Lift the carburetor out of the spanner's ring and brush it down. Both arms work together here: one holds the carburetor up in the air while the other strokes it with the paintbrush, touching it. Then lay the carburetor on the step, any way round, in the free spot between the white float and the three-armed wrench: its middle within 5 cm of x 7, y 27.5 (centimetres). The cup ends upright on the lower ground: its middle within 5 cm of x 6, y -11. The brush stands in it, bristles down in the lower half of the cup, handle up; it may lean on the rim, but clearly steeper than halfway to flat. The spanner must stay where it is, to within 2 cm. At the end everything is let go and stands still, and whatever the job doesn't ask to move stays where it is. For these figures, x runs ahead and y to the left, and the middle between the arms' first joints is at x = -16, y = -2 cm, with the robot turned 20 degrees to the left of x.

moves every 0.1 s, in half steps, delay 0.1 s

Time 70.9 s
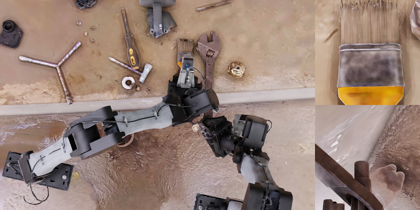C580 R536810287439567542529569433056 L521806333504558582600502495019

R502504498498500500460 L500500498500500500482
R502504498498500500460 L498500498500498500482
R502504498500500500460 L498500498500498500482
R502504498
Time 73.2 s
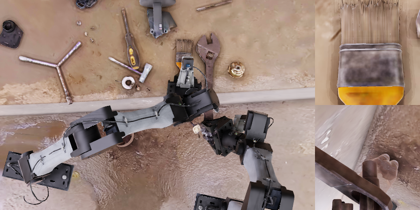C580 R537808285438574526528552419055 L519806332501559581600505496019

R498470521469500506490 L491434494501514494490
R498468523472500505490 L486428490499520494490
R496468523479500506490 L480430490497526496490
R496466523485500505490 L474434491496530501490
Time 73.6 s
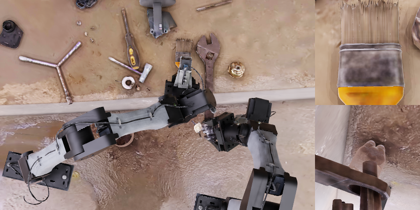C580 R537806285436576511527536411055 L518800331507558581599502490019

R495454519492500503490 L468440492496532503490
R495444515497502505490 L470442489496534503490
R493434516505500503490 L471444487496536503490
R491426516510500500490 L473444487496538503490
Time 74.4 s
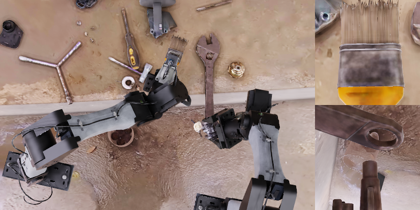C580 R536796287440580509534535413055 L507788329526562574593504464019

R484458535545484479490 L476448482498540498490
R485462527545484478490 L476450480498540500490
R486468521545482478490 L478450478498540498490
R486468521544482476490 L477450476498542498490
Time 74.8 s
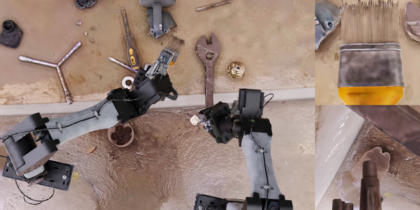C580 R533792292450583524549550428055 L502780329538563568586503449019

R486468521544482476490 L475452476498542500490
R486466523544480476490 L473454474498542500490
R488466523546480475490 L475456472498542500490
R490466524546480473490 L476456470498542498490
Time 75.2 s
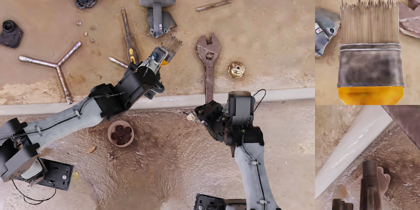C580 R531791295457583537563556446055 L496775328546565560578503437019

R490466522546480473490 L476456470498542498490
R490466524548480473490 L476456470498544498490
R490464522548480473490 L476456470499544496490
R490464522548482473490 L480452469499544496490
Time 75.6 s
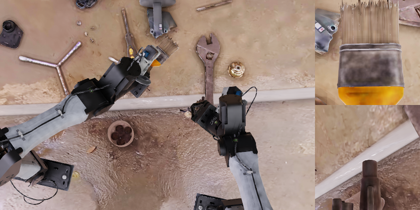C580 R529789298463579549574557464055 L491771327551568553570503428019

R490462524548482473490 L482448467501544494490
R490460524548482473490 L484442468501546494490
R490460524548480473490 L487430472504546489490
R490458524548480473490 L489420476506546487490
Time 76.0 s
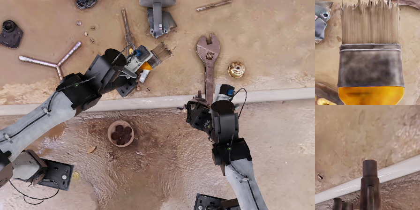C580 R527787302467570563585551487055 L484768324556573539557501418019

R488458525548480473490 L489416476508546486490
R488458525548480473490 L489418474508546486490
R488456525548480471490 L495420472507546484490
R486458523548480471490 L501422473507544484490
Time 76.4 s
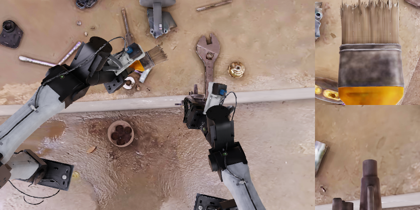C580 R525785306468560573591542505055 L480763323560574530546498411019

R485460527548482471490 L518430474509544484490
R483466530548486471490 L531440478509542484490
R480478534545492469490 L545462481506534487490
R477488539543496470490 L556482486502528489490
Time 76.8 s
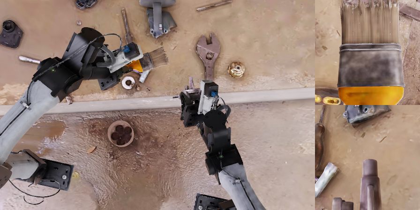C580 R522780311468543584594526523055 L482756322566572522532499405019

R479494542540502472490 L561492487501520492490
R483496542538508475490 L566492484502518489490
R487494537532510478490 L565488488504514489490
R491492530525510481490 L555486492502510489490
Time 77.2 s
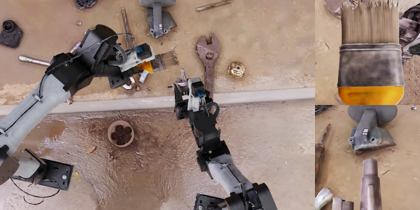C580 R517783318473529592596507526055 L491759322567572517526499403019

R496486521518508489490 L541484492502506489490
R497476519517506493490 L535484493502504489490
R493470518516504497490 L533482492501504492490
R491468516516504499490 L533486492501506492490
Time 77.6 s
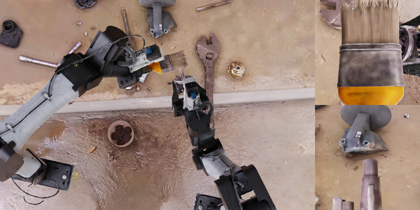C580 R517785320477527594597500524055 L495760322567572518526499404019

R490466514514502501490 L527484493501506492490
R492464514513502504490 L525482491501506492490
R492464512511502504490 L527480493502506489490
R492462512511500506490 L529480491502506489490
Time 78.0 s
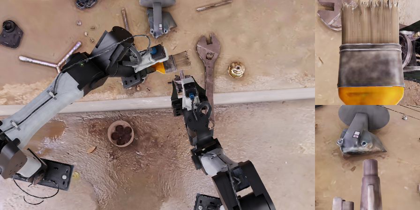C580 R517785320478526594597498524055 L497761323567572518526499404019

R492462512511500506490 L527482491500506490490
R490462512511500506490 L525482491501506492490
R490462512511500506490 L523478492502506489490
R490462512511500506490 L519476490502506489490
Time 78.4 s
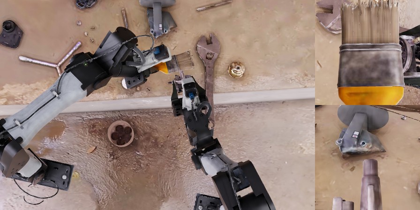C580 R517785320478526594597498523055 L499762323567572518527499404019

R490462512511500506490 L516476489502506489490
R490462512511500506490 L514478489501506492490
R492466512509500506490 L514478489501508492490
R493472507507500505490 L514478489500508490490
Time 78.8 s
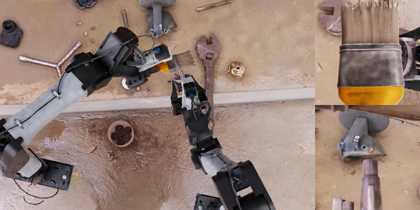C580 R517783321477523595597498524055 L499761323567572519527500404019

R496482503505500503490 L514480487501508492490
R498484502 L514482487501508492490
R498484502 L514482487501508492490
R498484502 L514482487501508492490
R498484502 L514482487501508492490
R498484502 L514482487501508492490
R498484502 L512482488501508492490
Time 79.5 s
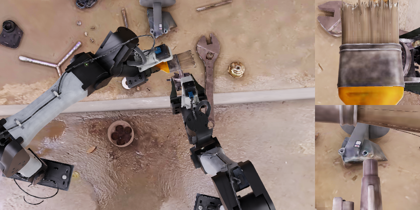C580 R516783321477523595597498524055 L500761322568571518526499403019

R498484502 L510482490501506492490
R498486502 L507486493501504494490
R500486500 L505486495
R500488500 L503488495
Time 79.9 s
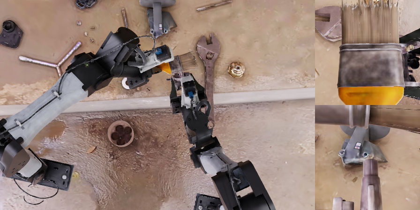C580 R516782322477523595597498524055 L501760322569570517525499403019

R500488500 L501488496
R500488500 L501488496
R500488500 L501488496
R500488500 L501488496
R500488500 L501488496
R500488500 L501488496
R500490500 L501488496
R500496500 L501490496
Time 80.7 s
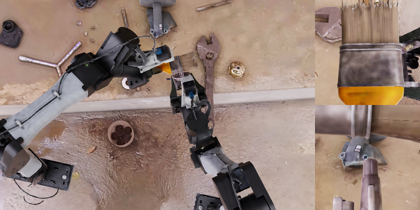C580 R516781322477521595597499524055 L501760322569570516525498403019

L502490498
L499492496
L499492496
L499492496
L500492498
L498492498
L498492498
L498492498
L498492498
L498492498
L498492498
L506522499
L513550502
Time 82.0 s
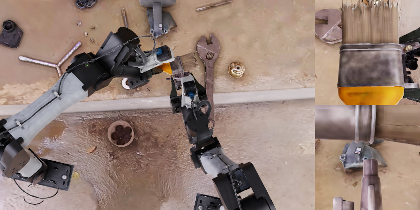C580 R516781322477521595597499524055 L502759323571568518524500403019

L507558495
L485576486492500510490
L473578489491498508490
L457570486491498508490
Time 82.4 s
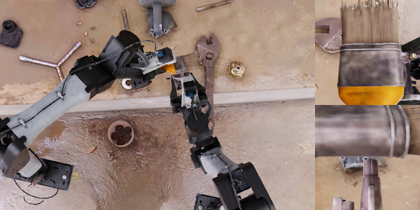C580 R516781322477521595597499524055 L503765322573567518523501403019

L448544483493498507490
L438518483495498505490
L434518484497500507490
L432514482497500507490
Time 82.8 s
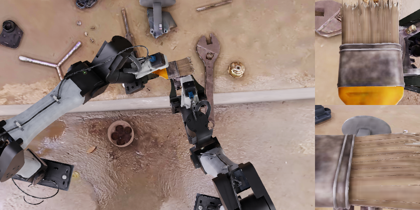C580 R516781322477521595597499524055 L495767320572567518524499403019

L434508482497502505490
L450482485
L465458488
L511454502
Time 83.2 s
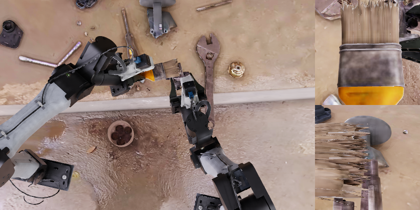C580 R516781322477521595597499524055 L488763317570569515524497403019

L548446520
L544470518
L552522515495498507490
L558550518492496512490
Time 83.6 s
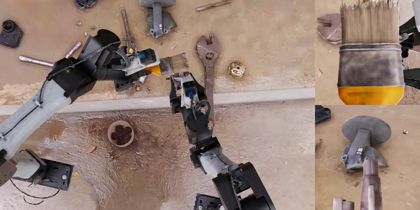C580 R516781322477521595597499524055 L495755319574565517522501402019

L548546520494494509490
L532556519495494507490
L517562517497492505490
L499580508495494507490
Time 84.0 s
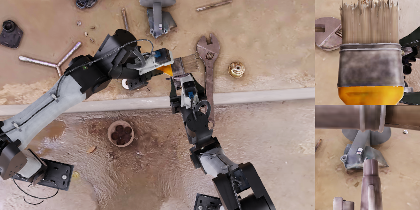C580 R516781322477521595597499524055 L503758322574564518522502402019

L477606496490494512490
L457596490488496514490
L447564489492496512490
L441530490495496507490
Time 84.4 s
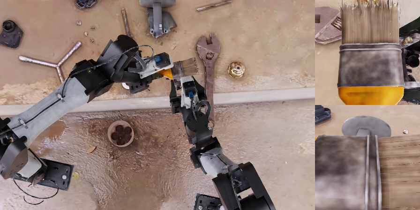C580 R516781321477521595597499524055 L501769320573567515522499402019

L433514492499496506490
L431510488499498506490
L432508484497500507490
L448482485497502505490
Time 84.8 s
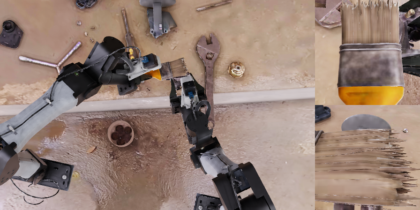C580 R516781321477521595597499524055 L492767319572567517524499403019

L466456490
L511450502
L548444520
L544472518
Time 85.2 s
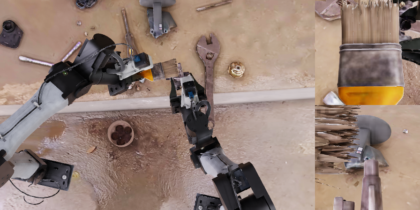C580 R516781322477521595597499524055 L491756319573566518523500403019

L552522515495498507490
L558550518492496510490
L548546518494494509490
L532556517495494507490
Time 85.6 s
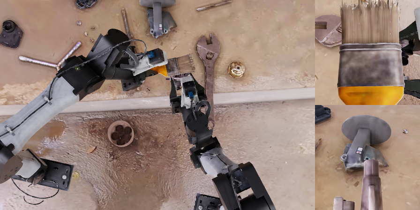C580 R516781322477521595597499524055 L501758320573567515521499402019

L517564517497492507490
L500582510495494507490
L477610496490494512490
L457598490488494514490
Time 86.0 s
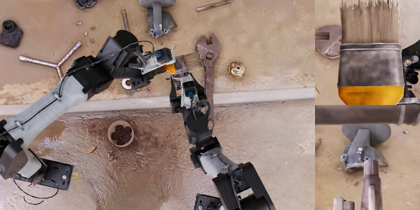C580 R516781322477521595597499524055 L503763321574565518522502402019

L445566490490496512490
L441528490495496507490
L431516490497496507490
L431514488497498507490
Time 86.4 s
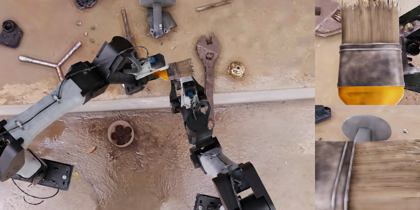C580 R516781321477521595597499524055 L497768319573567517523499403019

L432512484497500507490
L429476481497502507490
L427442479
L430418484500498512490
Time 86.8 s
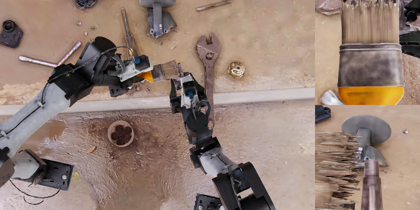C580 R516781322477521595597499524055 L485765316569571514525495403019

L440400495503496518490
L453418499503492526490
L461442509502490532490
L475478517501490526490
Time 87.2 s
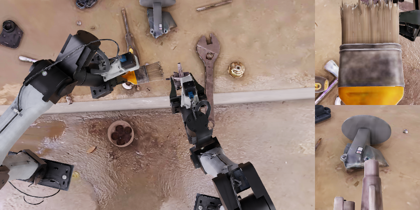C580 R516781322477521595597499524055 L476747313560578515529497404019

L488510523501494518490
L493528516498496513490
L494528509498498511490
L495524505498500511490
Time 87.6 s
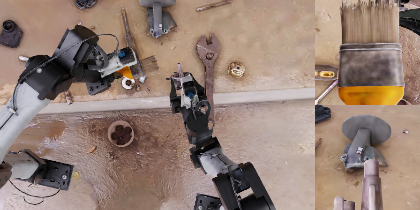C580 R516781322477521595597499524054 L475746314558580518531499405019

L495524505496500509490
L497524505496500509490
L497524505496500509490
L497524505496500509490
L497524505496500509490
L497524505496500509490
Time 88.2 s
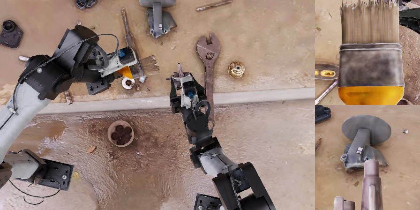C580 R516781322477521595597499524054 L475747315557581517531499405019

L497518505497500507490
L496510503
hold
hold
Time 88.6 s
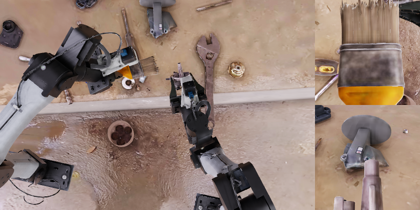C580 R516781322477521595597499524054 L475749315555582516531498405019

hold
L469498496
L440492493
L437488491
R490500502494500501490 L428482487
R480500502489498504490 L425488481503502495490
